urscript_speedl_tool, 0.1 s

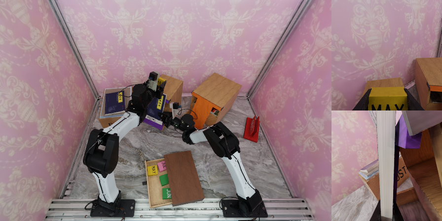R -34 755 596, -85 -9 52, 44 42 80, 11. L -25 553 657, 50 -7 86, 86 11 -50, 46. Camera 885, 0 77 63, 100 0 0

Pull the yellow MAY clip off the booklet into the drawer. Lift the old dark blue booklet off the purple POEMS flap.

speedl(in_tool([0.000, 0.000, 0.000, 0.00, 0.00, 0.00]), a=5) # right
rq_move(255) # right
speedl(in_tool([-0.014, -0.016, 0.003, 0.13, -0.03, -0.51]), a=5) # left
rq_move(255) # left
